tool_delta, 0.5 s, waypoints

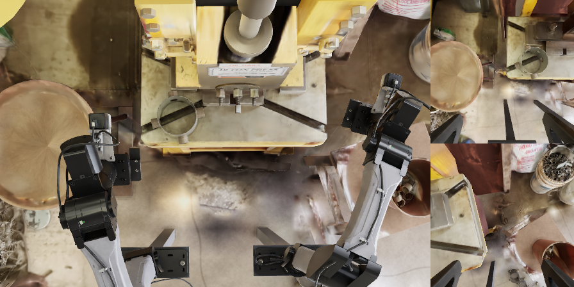R 390 1181 170, 15 87 47, 97 -3 -25, 92. L -201 1048 63, 0 88 47, 100 -1 3, 92. Camera 1365, 2 100 8, 100 -2 0

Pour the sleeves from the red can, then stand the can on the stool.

R469610632475512527500
